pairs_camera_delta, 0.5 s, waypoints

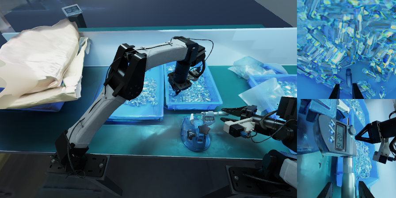R 290 59 535, -65 -21 73, -4 -95 -31, 37. L 137 -39 689, 1 56 83, 46 74 -50, 19. Camera 542, -4 -65 -76

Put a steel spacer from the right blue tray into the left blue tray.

R: position x=+4 y=-12 z=+5 rotation rx=-37.5 ry=+2.6 rz=+0.0 grip=+4 | L: position x=-1 y=+1 z=+0 rotation rx=+0.6 ry=-0.1 rz=-0.1 grip=-1
